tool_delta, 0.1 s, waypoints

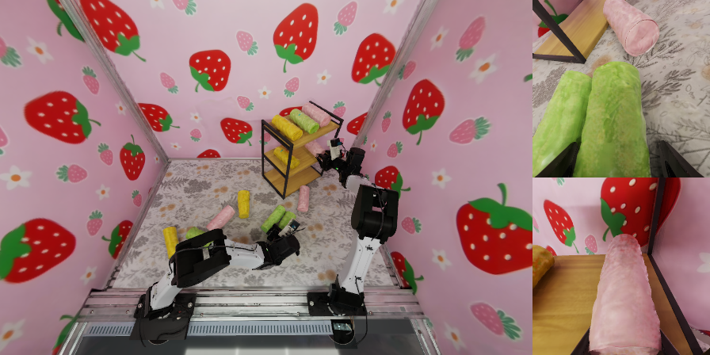R 265 597 644, -55 18 82, 83 1 55, 38. L 79 773 330, 27 51 82, 80 34 -49, 73. Camera 799, 0 77 64, 100 0 0

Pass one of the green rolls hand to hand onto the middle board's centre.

R501505526495501501478 L499498507498500501443
